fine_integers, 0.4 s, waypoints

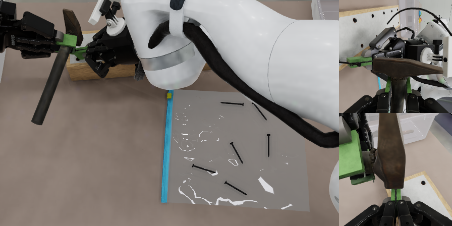R 542 166 86, 21 84 -51, 97 -24 0, 2. L 509 173 164, -1 -95 -30, -10 -30 95, 22. Camera 15 -10 854, 45 -1 -89, -1 -100 0
54204,16618,8583,-18139,-14108,-10348,151,50919,17297,16393,18716,-1033,593,2248

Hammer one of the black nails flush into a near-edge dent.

54365,16660,8319,-18129,-14124,-10361,37,51251,17388,16149,18741,-1022,608,1
